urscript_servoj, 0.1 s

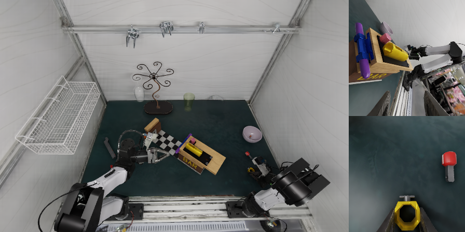R joints -61 85 28 -37 -45 -99, 180 -395 16, 59 39 -71, 57 -82 1, 32. L joints -14 68 19 40 68 -49, 211 89 194, 13 -99 -6, -54 -12 83, 45. Camera -135 66 887, 64 -2 -76, -2 -100 1
servoj([-1.0638, 1.4921, 0.4840, -0.6539, -0.7798, -1.7280]) # right
rq_move(169) # right
servoj([-0.2362, 1.1783, 0.3252, 0.7045, 1.1916, -0.8483]) # left
rq_move(133) # left

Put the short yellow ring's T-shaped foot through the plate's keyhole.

servoj([-1.0614, 1.3877, 0.5451, -0.8161, -0.7776, -1.7276]) # right
rq_move(255) # right
